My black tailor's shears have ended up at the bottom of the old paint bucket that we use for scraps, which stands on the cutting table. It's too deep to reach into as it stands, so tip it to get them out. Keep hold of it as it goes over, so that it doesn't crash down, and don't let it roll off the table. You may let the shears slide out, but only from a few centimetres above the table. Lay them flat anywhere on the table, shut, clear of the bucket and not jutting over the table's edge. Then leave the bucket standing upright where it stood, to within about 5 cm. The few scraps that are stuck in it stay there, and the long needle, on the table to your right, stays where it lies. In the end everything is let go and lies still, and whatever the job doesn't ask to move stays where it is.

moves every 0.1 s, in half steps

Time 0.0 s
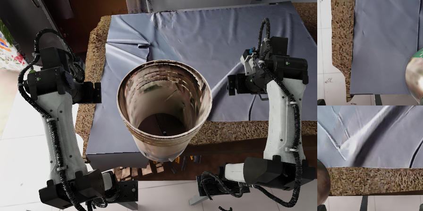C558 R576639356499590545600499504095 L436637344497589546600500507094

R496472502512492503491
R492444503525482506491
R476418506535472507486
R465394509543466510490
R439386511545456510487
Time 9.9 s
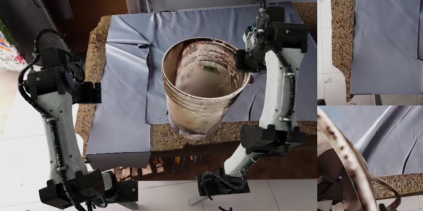C558 R577627369507590543600496494013 L436637344497589546600500507094

R584442539533548485490
R584442539533548485490
R583442533533548485490
R581442531533546483490
R579442530533544483490
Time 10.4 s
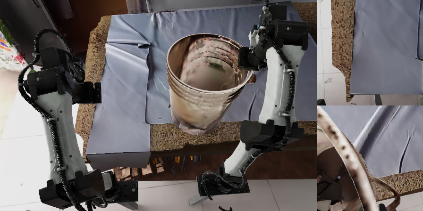C558 R581627371511590542599495484013 L436637344497589546600500507094

R579442530533544481490
R581444531533544481490
R579444530532542479490
R575442530532540479490
R573442528532536477490
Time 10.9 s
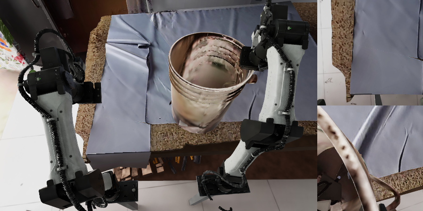C558 R583628372512590541598496479013 L436637344497589546600500507094

R571440528532536477490
R571440528532534477490
R571440528532534477490
R566442527532532477490
R558444525530526479490
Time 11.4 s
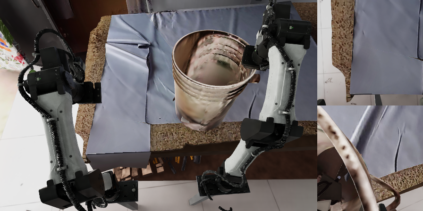C558 R587627372518589541595495470013 L436637344497589546600500507094

R544448526528518480490
R531452530527510482490
R521458530525504486490
R515462531523500488490
R513464531521500488490
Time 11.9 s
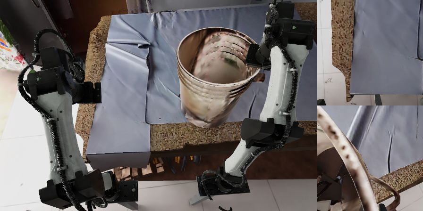C558 R590625372524588542593492464013 L436637344497589546600500507094

R513466531521500488490
R510466529521500490490
R510468529519500490490
R508472525517500493490
R506474524518500495490
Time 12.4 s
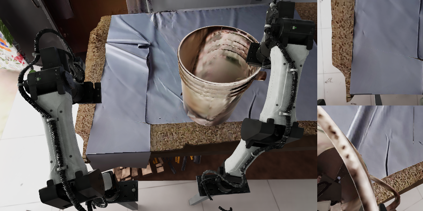C558 R591624373526586544593490464013 L436637344497589546600500507094

R504478524516498497490
R504478524516498497490
R504478524516498497490
R504480522514498497490
R504480522514500497490
R504480522514500499490
R504482522514500499490
R502482522514500499490
R502482522514500499490
R502482522514500499490
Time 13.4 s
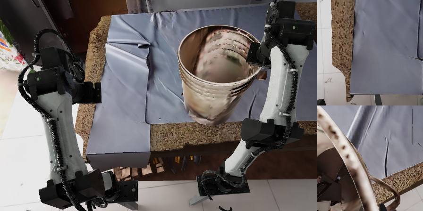C558 R592623373527585544593489464013 L436637344497589546600500507094

R502482522514500499490
R502484522514500499490
R502484522514498499490
R502484524512498499490
R500486524512498501490
R498488524512498501490
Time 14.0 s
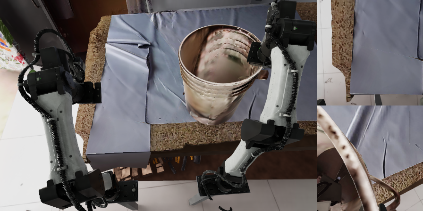C558 R592622373529585545592488463013 L436637345497589546600500507094

R498488524512498501490
R498490524512498501490
R498490524512498501490
R484480521512490497490
R472470520513482491490
R450458522515472483490
R434446524516462477490
R420444531518454472490
R414446533516450475490
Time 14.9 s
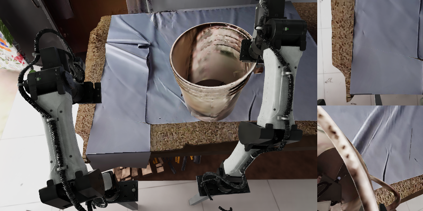C558 R583617376530579554595479478013 L436637345497589546600500507094

R436460525512462481490
R432462526513462483490
R422464529511458483490
R408462526512452479490
R394460527512446475490
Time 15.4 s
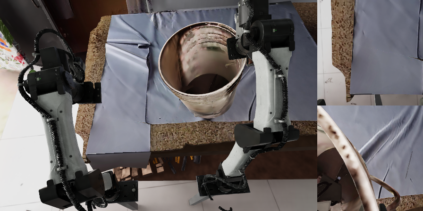C558 R571612378527572564594466499013 L436637345497589546600500507094

R388466527512446477490
R385470522512446479490
R411478519509458485490
R411482513509460485490
R402482510509458485490
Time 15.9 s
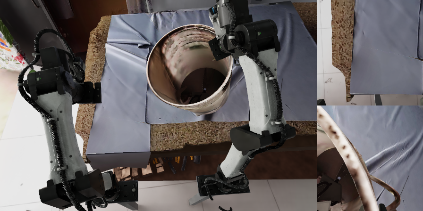C558 R556608380520567572586453520013 L436637345497589546600500507094

R414484509509464487490
R406488506509460485490
R400490502509460483490
R412492503509464485490
R403496496509462483490
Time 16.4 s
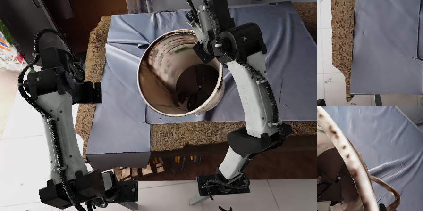C558 R542607378513563577574442535013 L436637345497589546600500507094

R399500490509462483490
R409500491509466485490
R404504484508464481490
R400506478508462481490
R408508480509466483490
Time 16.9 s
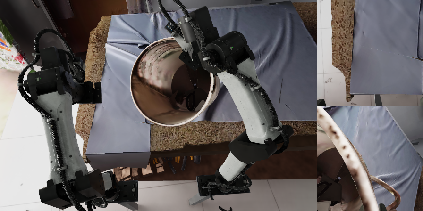C558 R529606374506558581559432544013 L436637345497589546600500507094

R404512476508462479490
R403516470508462479490
R411516473508466481490
R414522461510466481490
R419528448510466481490
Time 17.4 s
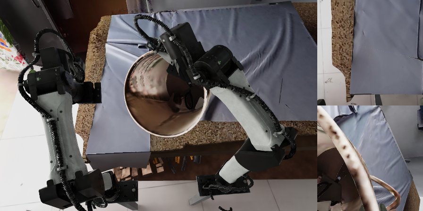C558 R517608366498553585542423548013 L436637345497589546600500507094

R423530444510466481490
R431536437512468481490
R440540429517470483490
R447544420519472484490
R451548420519472484490
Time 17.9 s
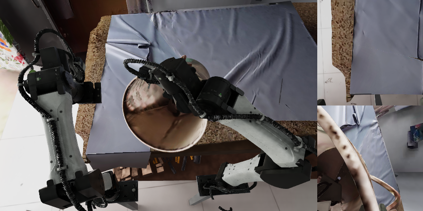C558 R511612351489543590528415544013 L436637345497589546600500507094

R455552421519474484490
R459554421519474484490
R462544447513482487490
R464548449513482487490
R465554443515480485490
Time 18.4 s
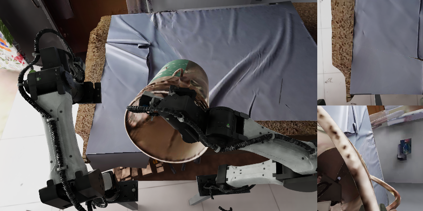C558 R511617338480532592519409536013 L436637345497589546600500507094

R470564426521476482490
R469552446515482485490
R468554452515484483490
R466552455514484481490
R470556450516482479490
